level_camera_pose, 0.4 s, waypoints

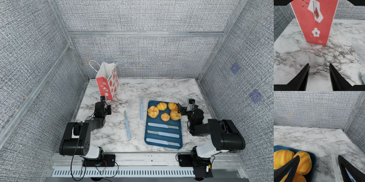R 370 772 502, -5 22 97, 100 -1 5, 95. L -249 809 506, -4 55 83, 100 -1 5, 52. Camera 876, 0 77 63, 100 0 0
R593693375495522597600499505095 L438702377496555583600499505052

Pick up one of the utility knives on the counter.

L454703355508587549597481517046
